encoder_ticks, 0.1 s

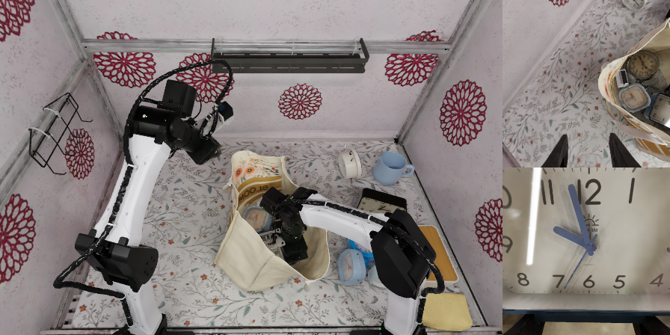R joints 45 110 81 -62 -2 -59, 244 -53 60, -2 1 -100, 97 24 -1, 81. L joints -15 106 129 -78 13 34, 402 157 334, 49 -36 -80, -76 -63 -18, 41. Camera -128 62 891, 64 -1 -77, -1 -100 0
2556,3300,2970,1339,2025,1382,81,1878,3255,3515,1163,2192,2434,41

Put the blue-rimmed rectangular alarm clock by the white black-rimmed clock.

2553,3290,2972,1337,2023,1384,65,1878,3255,3515,1163,2192,2434,41
